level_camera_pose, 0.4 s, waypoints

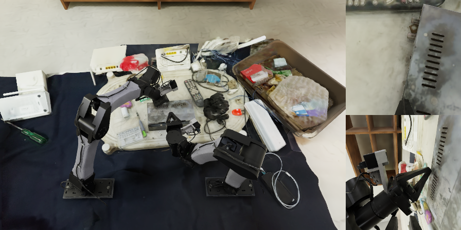R 0 785 407, -16 17 97, 1 99 -17, 15. L -25 860 535, 55 82 17, 34 -4 -94, 0. Camera 916, 1 89 46, 100 -1 0
R500696352484517597501599483015 L494715384555582517534496406000

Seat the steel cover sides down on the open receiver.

R500697352484518597502598482015 L497710389564576508511500401000
